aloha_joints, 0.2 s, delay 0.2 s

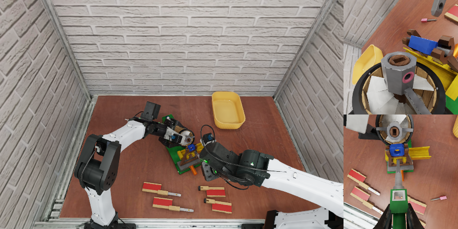R joints 63 72 67 -55 20 37, 194 -63 214, 51 25 -83, 36 -93 -6, 22. L joints -22 106 72 -19 50 93, 360 23 152, 7 -86 -51, -70 32 -63, 71. Camera -131 70 901, 63 0 -77, 0 -100 0
[-0.377, 1.846, 1.260, -0.334, 0.878, 1.631, 0.76, 1.093, 1.264, 1.161, -0.956, 0.354, 0.646, 0.23]

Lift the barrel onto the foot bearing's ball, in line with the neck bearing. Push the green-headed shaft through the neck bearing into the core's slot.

[-0.399, 1.816, 1.198, -0.254, 0.807, 1.663, 0.32, 1.093, 1.264, 1.161, -0.956, 0.354, 0.646, 0.00]
